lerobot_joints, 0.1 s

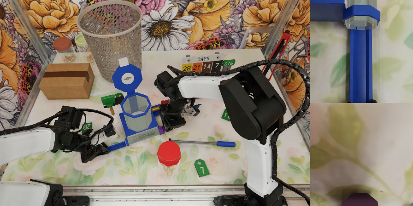R joints 37 117 77 -47 -13 104, 284 -49 21, -8 21 -97, -93 -37 -1, 18. L joints -12 75 22 -19 28 54, 197 183 15, 18 -51 -84, -94 -34 1, 20. Camera -123 -23 721, 60 3 -80, 0 -100 -3
{"right_j1.pos": 36.8, "right_j2.pos": 116.6, "right_j3.pos": 77.4, "right_j4.pos": -47.5, "right_j5.pos": -12.8, "right_j6.pos": 104.4, "right_grip.pos": 19, "left_j1.pos": -11.6, "left_j2.pos": 75.2, "left_j3.pos": 22.3, "left_j4.pos": -19.0, "left_j5.pos": 27.6, "left_j6.pos": 53.7, "left_grip.pos": 21}

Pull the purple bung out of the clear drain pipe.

{"right_j1.pos": 32.3, "right_j2.pos": 116.5, "right_j3.pos": 78.2, "right_j4.pos": -50.8, "right_j5.pos": -9.8, "right_j6.pos": 99.9, "right_grip.pos": 11, "left_j1.pos": -11.6, "left_j2.pos": 75.0, "left_j3.pos": 22.3, "left_j4.pos": -19.5, "left_j5.pos": 27.0, "left_j6.pos": 53.9, "left_grip.pos": 14}
